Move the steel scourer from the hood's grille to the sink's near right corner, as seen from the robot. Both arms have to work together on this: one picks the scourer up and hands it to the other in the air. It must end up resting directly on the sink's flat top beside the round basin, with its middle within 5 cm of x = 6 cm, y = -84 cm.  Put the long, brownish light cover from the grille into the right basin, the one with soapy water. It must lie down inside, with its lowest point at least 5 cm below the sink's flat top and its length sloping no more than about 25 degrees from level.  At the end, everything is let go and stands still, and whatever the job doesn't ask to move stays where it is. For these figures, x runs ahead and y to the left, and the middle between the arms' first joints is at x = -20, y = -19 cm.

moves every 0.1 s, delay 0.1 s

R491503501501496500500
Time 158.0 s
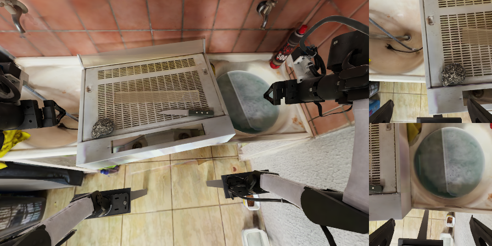C568 R582606314491588546599502515092 L406606291495588547599499513092

R482506502502492501500
R466511504503485502500
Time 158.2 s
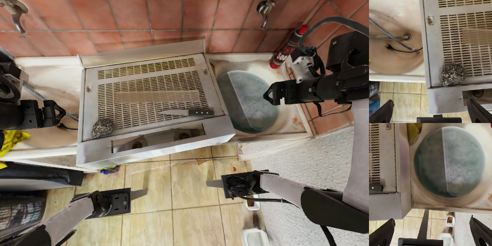C568 R580608314490589545599502517092 L406606291495588547599499513092

R452512505505479503500
R437515505506473504500
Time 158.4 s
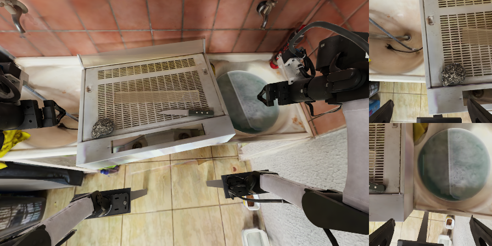C568 R574610316485588546596502526092 L406606291495588547599499513092

R429518505506468505500
R425520505506466505500
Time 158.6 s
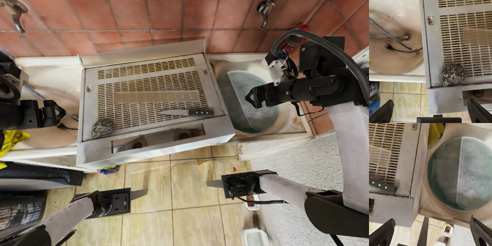C568 R562613318476586546591503541092 L406606291495588547599499513092

R424521505505465506500
R423523506504465506500
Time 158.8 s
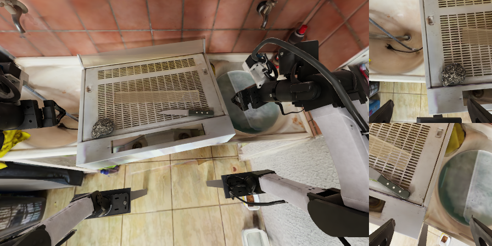C568 R550616320466582545582503557092 L406606291495588547599499513092

R423527507502464505500
R423527507502463505495
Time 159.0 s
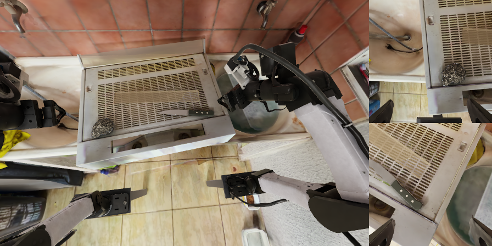C568 R538620322456581540571503570092 L406606291495588547599499513092

R422526507502463506495
R422524508502463506500
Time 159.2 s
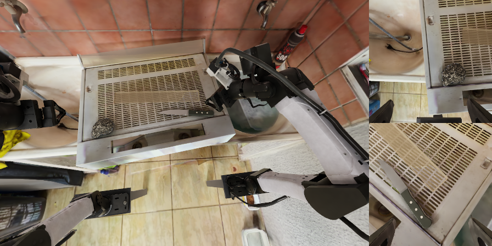C568 R526626325449580531557504582087 L406606291495588547599499513092

R421519510503462507500
R423510513505463509500
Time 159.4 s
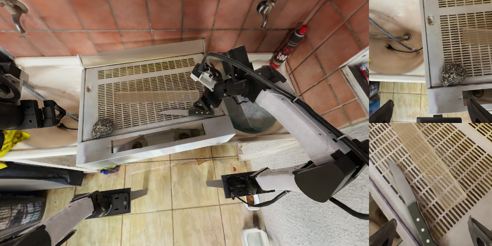C568 R514633327443580520542507591087 L406606291495588547599499513092

R426506513505464511500
R435503511505468511500
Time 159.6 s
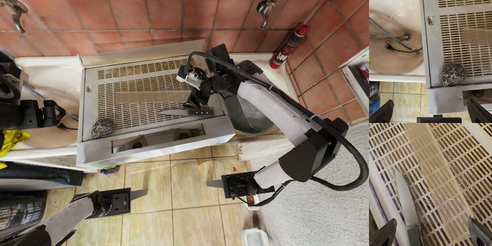C568 R503637330438578510526508596087 L406606291495588547599499513092

R443501508504472510500
R456498502504477508500
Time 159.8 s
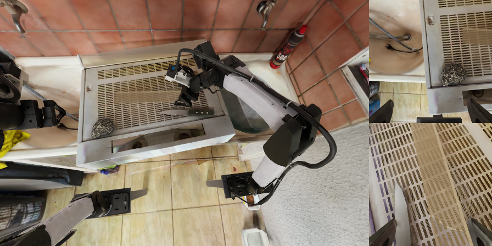C568 R494639333435576502512508599087 L406606291495588547599499513092

R464496501504481508500
R476493498503487506500
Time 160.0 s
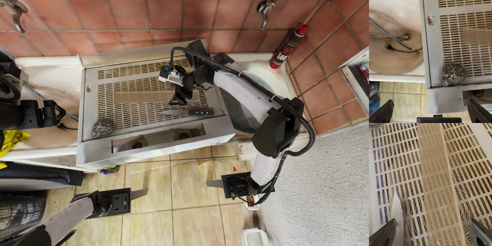C568 R489640333434575497504507600087 L406606291495588547599499513092

R485492498502491505500
R490492497501494504500
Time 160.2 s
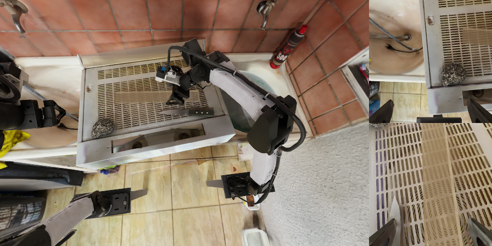C568 R487640333433574495500506600087 L406606291495588547599499513092

R491492497501495504500
R491494497501496504500
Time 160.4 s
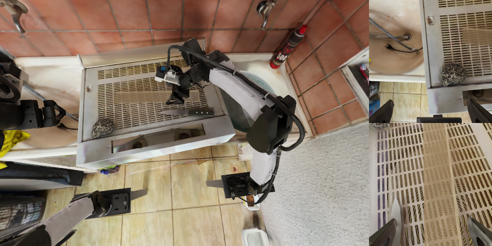C568 R487640333433574495499506600087 L406606291495588547599499513092

R492495497501496504500
R493496498501497503500
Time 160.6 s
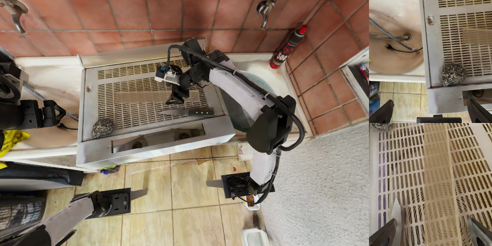C568 R486639333432573494498506600087 L406606291495588547599499513092

R494497499
R496498500
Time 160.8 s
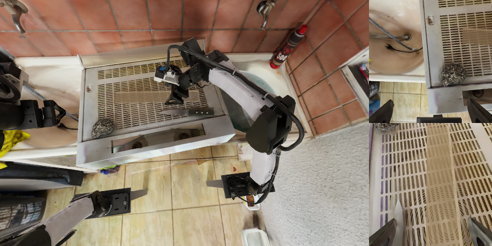C568 R485639333431572493496506600087 L406606291495588547599499513092

R498498501
hold
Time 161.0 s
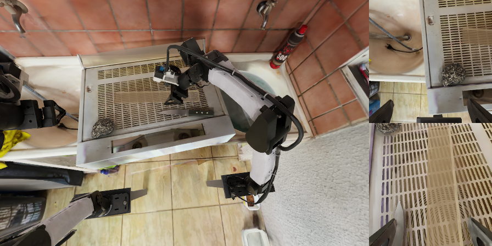C568 R485639332431572493496506600087 L406606291495588547599499513092

hold
hold
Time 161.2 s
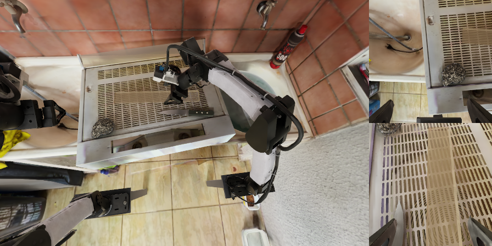C568 R485638333430571493495505600087 L406606291495588547599499513092

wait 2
R493505505
R485509510
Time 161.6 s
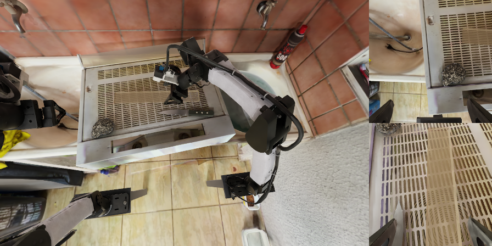C568 R484638333430571494495505600087 L406606291495588547599499513092

R481517511
R482522510
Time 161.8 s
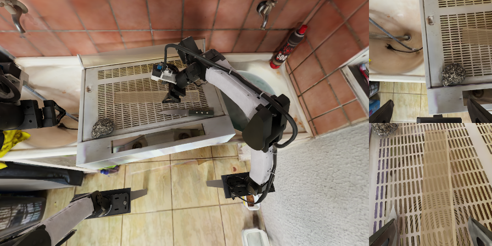C568 R481640335430571493494504600087 L406606291495588547599499513092

R490522506
R496519503498502498500
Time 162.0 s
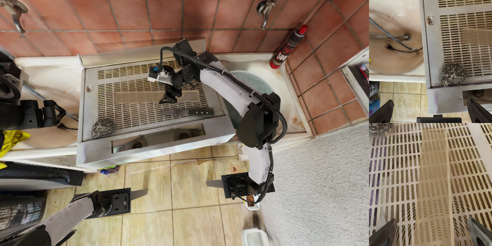C568 R478644337430571493493504600087 L406606291495588547599499513092

R501517501498502498500
R503520499497502498500
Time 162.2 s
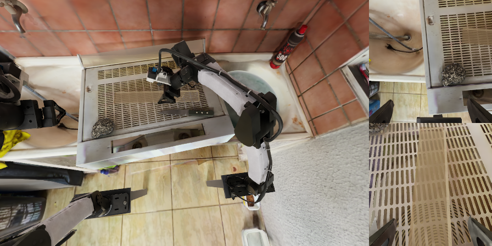C568 R477644338429570494493502600087 L406606291495588547599499513092

R505522497496502497500
R506522495495502496500
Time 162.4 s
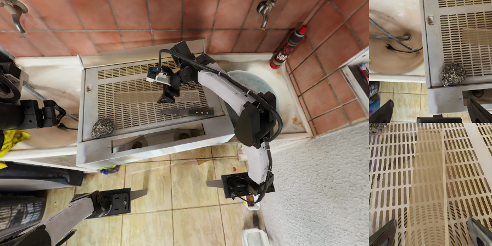C568 R477646338429570494493501600087 L406606291495588547599499513092

R505517496496502497500
R505515496496502497500
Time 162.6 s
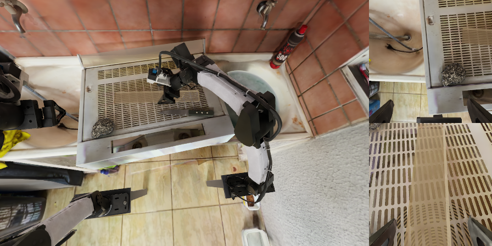C568 R477647338429570494493501600087 L406606291495588547599499513092

R505514496496502497500
R505512496496502497500
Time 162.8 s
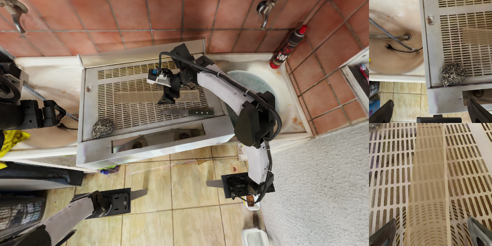C568 R477647338429570494493502600087 L406606291495588547599499513092

R505512496496502497500
R505512496496502497500
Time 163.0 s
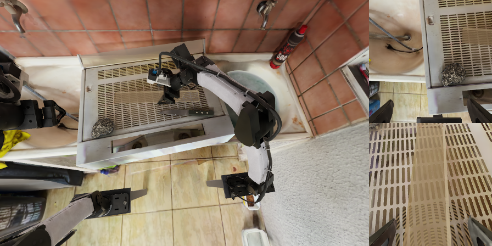C568 R477648338429570494493502600087 L406606291495588547599499513092

R505509497497502497491
R503505499498502498491
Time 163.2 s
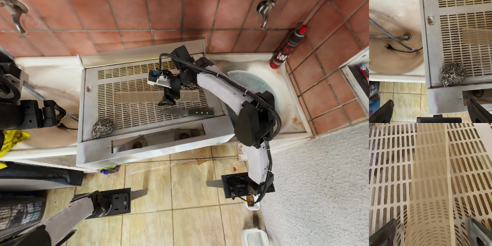C568 R477650337430571493494504600083 L406606291495588547599499513092

R502503500499501498482
R502502500499501499482
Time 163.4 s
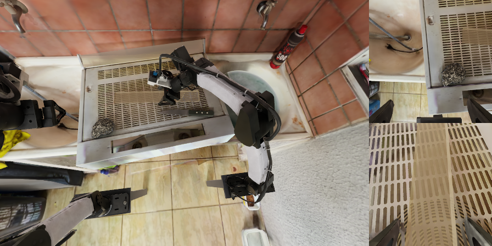C568 R477650337430571493494505600071 L406606291495588547599499513092

R502502500500501499482
R502502500500501499482
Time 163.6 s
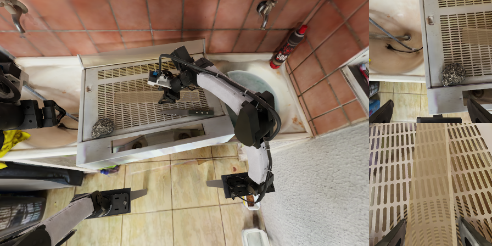C568 R477650337430571493495505600058 L406606291495588547599499513092

R502502499500501499482
R502502499500500499491
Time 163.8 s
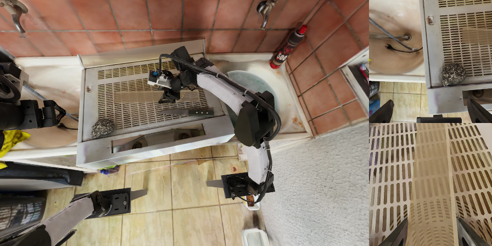C568 R477650337430571493495505600058 L406606291495588547599499513092

R502502499500500499491
R502502500500500499491
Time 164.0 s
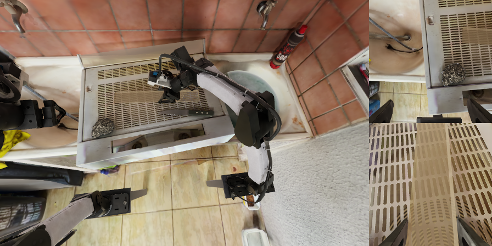C568 R477650337430571493495505600058 L406606291495588547599499513092

R502502500
R502502500
R502502500
R501501500
R501501500
hold
R502491498
R504482497
R510466495500501500490
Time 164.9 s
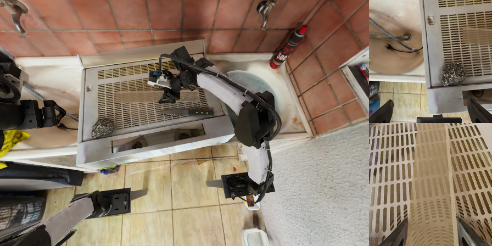C568 R478650336430571491495507600058 L406606291495588547599499513092

R514451496502502501490
R531448503505508503490
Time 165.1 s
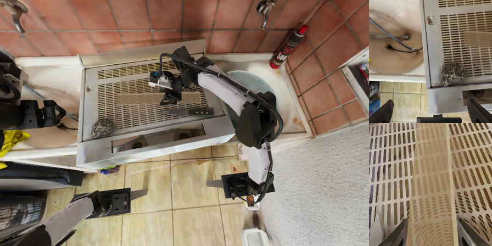C568 R481649332433574488495512599058 L406606291495588547599499513092

R548448512509514505490
R568453517508520505490
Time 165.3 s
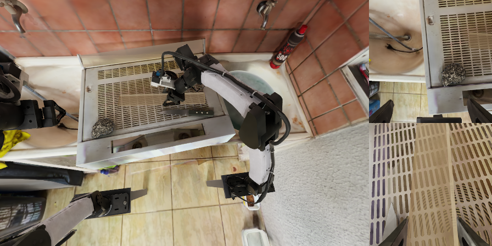C568 R488645332434575492501511599058 L406606291495588547599499513092

R575457519507523505490
R576463517506523505490
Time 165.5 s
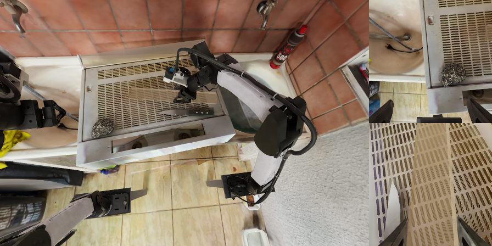C568 R502641335434575503514509599058 L406606291495588547599499513092

R575467516506523505490
R575469516506523505490
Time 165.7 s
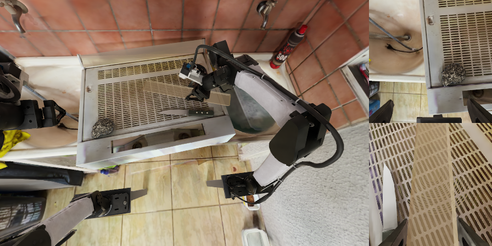C568 R516639337436576512527508596058 L406606291495588547599499513092

R575469517507523505490
R575472519507522504490
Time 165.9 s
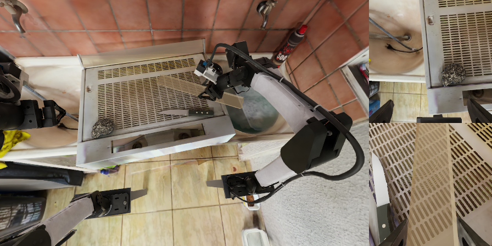C568 R530638339438576520540508591058 L406606291495588547599499513092

R575474521508522504490
R574479524507521503490
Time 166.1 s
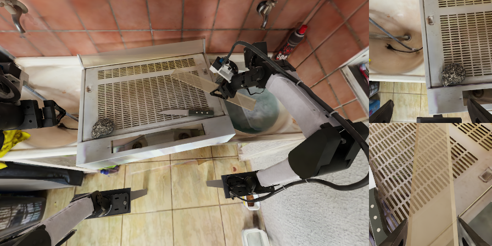C568 R544637342441576529552508585058 L406606291495588547599499513092

R574481525507521503490
R574483527508521502490
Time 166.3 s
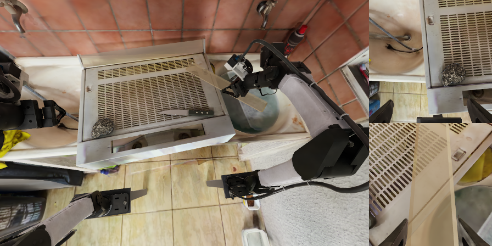C568 R557637345446576537563508577058 L406606291495588547599499513092

R574485528508521502490
R574490529507521501490
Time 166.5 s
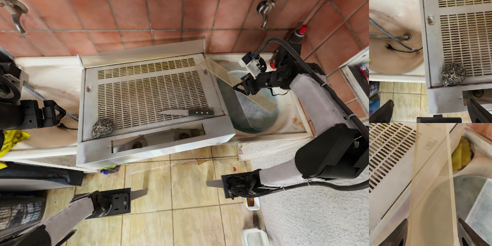C568 R570636348451575545573505569058 L406606291495588547599499513092

R575495530506521501490
R570509533506519501490 L505508502498500500500
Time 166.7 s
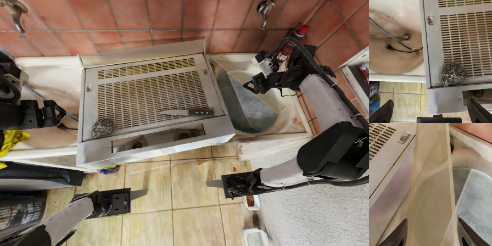C568 R583640351457575550581506559058 L406606291495588547599499513092

R565517536507517501490 L510517504496501499500
R545535532506511501490 L519531507493500499500
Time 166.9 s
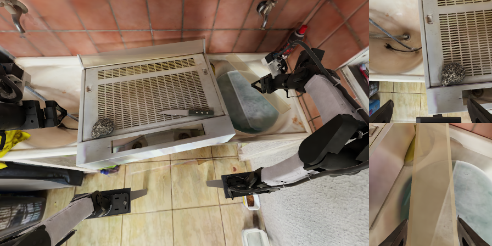C568 R594644356464574556586504550058 L408609291497589545599498511092

R529552526504507501490 L524540509491499499500
R514562519502503502490 L528547509489498499500
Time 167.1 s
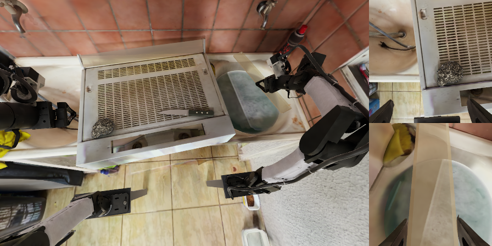C568 R600653361467573560589502546058 L413615293499592540600498508092

R509564516501501503490 L527550509489497500500
R508551515502501502490 L524548509489497500500
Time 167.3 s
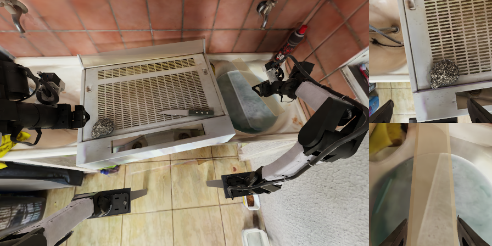C568 R601667363467574559589503546058 L418624295500594534600497506092

R508540514503501502490 L521543508490496500500
R508525513504500502490 L515531506493496500500
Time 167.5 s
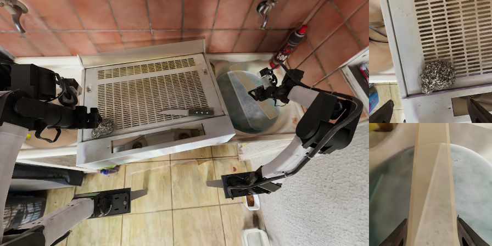C568 R602677364467574558589503545058 L423631296501596528600497506092

R507516513504500502490 L511523505495496500500
R506504511504500502490 L505512503498496501500
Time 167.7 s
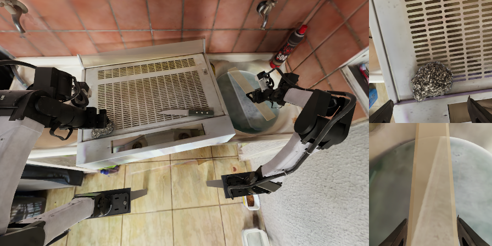C568 R602682364467575558589504545058 L425636297501597524600497507092

R504495511505500501490 L501505503499497501500
R504489511506500501490 L499501502
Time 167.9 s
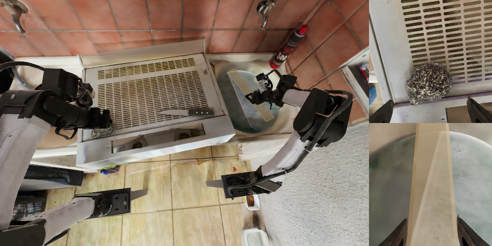C568 R602683364467575558589505545058 L426637297501597523600497508092

R504489511506500501490 L499501502
R504489510505500501490 L499500502
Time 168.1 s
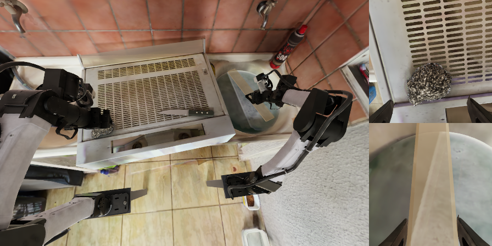C568 R602683364467575558589504545058 L426637297500597523600497509092

R504489510505500501490 L499500502
R503489509504500501490 L499500502
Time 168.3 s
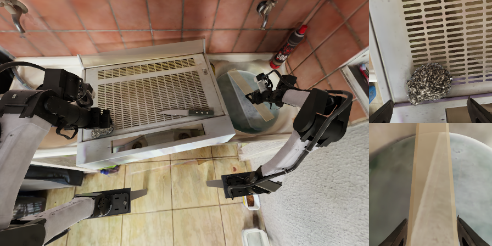C568 R603683365468574559589504545058 L426637297500597523600498509092

R502490508504499501490
R501491508504499501490
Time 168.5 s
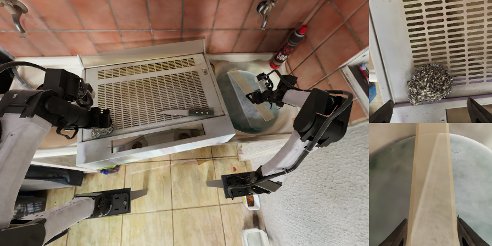C568 R603683365468574559590504544058 L425637297499597523600498510092

R501491507503499501490
R500494505
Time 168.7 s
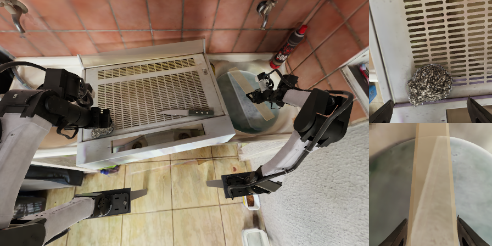C568 R603681366467572561589503545058 L425637297499597523599498510092

R500498502
hold
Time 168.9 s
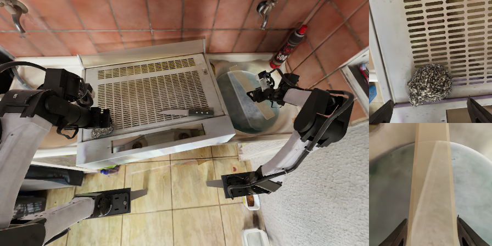C568 R603680367467571561589503545058 L425637297499597523599498510092

hold
hold
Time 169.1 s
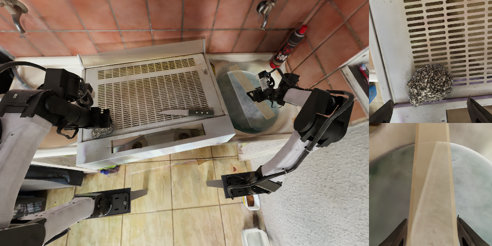C568 R603680367466572561589503545058 L425637297499597523599498510092

hold
R500511499500500500507 L500504502500502500500
R500521500 L499509504500505500500
R500538499 L499517503500506500500
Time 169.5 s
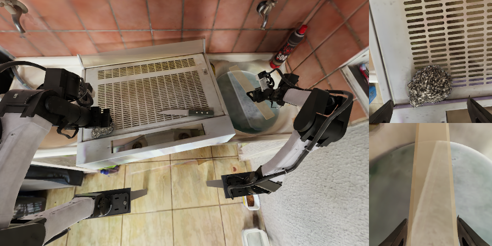C568 R604682368467571562589502545058 L425637299499597525600498509092

R498553495 L499524500498507500500
R496561491496500501500 L500525497497506499500
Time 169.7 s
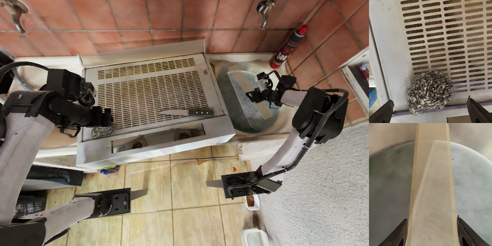C568 R605688370467569564589500545058 L425641300499597526600499507092

R495564487495500502500 L500524496497505499500
R495553488496500501500 L500521495498503499500
